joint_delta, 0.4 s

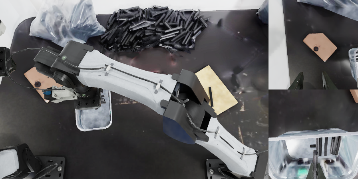R joints 66 141 134 -81 1 -30, 197 133 69, 4 3 -100, 99 12 4, 6. L joints 12 70 66 -68 4 11, 251 349 177, 32 0 -95, -1 -100 0, 34. Camera -31 -12 706, 38 3 -92, 2 -100 -2

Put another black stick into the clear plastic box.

R500522441559496495494 L500500500500500500501
